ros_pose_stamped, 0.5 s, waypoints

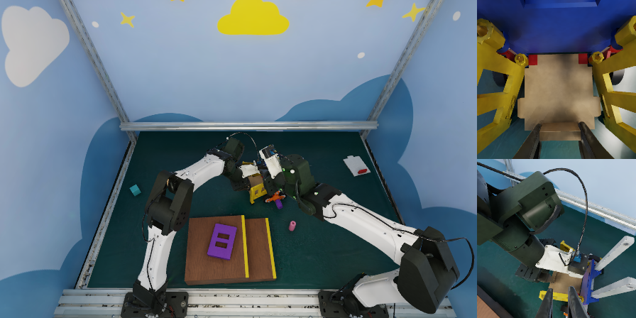R 357 -40 229, 73 48 -48, 57 -82 4, 18. L 417 11 57, 13 -48 -87, -96 -26 0, 36. Camera -126 36 892, 63 1 -78, 0 -100 -1
right_pose: {position: {x: 0.3568, y: -0.0401, z: 0.2294}, orientation: {x: -0.818, y: -0.267, z: -0.491, w: 0.135}}
right_gripper: {position: 0.0175}
left_pose: {position: {x: 0.4167, y: 0.0112, z: 0.0573}, orientation: {x: 0.768, y: -0.587, z: 0.204, w: 0.154}}
left_gripper: {position: 0.0357}

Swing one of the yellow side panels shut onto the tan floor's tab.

right_pose: {position: {x: 0.3206, y: -0.0482, z: 0.1840}, orientation: {x: -0.780, y: -0.271, z: -0.533, w: 0.184}}
right_gripper: {position: 0.0137}
left_pose: {position: {x: 0.4168, y: 0.0111, z: 0.0571}, orientation: {x: 0.768, y: -0.587, z: 0.204, w: 0.154}}
left_gripper: {position: 0.0000}
